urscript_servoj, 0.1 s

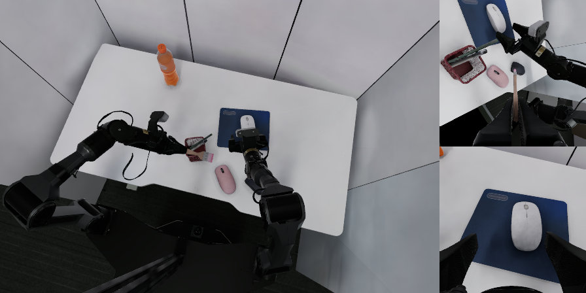R joints 24 114 -48 6 -19 -6, 422 -132 75, 70 29 -65, 38 -93 0, 89. L joints -23 82 -59 -50 52 9, 266 54 254, 14 -73 -67, -16 -69 71, 5. Camera 51 -123 1105, 28 7 -96, 24 -97 0
servoj([0.4128, 1.9814, -0.8386, 0.1078, -0.3391, -0.1081]) # right
rq_move(27) # right
servoj([-0.4053, 1.4231, -1.0297, -0.8698, 0.9058, 0.1547]) # left
rq_move(242) # left

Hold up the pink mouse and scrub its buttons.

servoj([0.5170, 1.8643, -0.5645, 0.0619, -0.5335, -0.0569]) # right
rq_move(23) # right
rq_move(255) # left
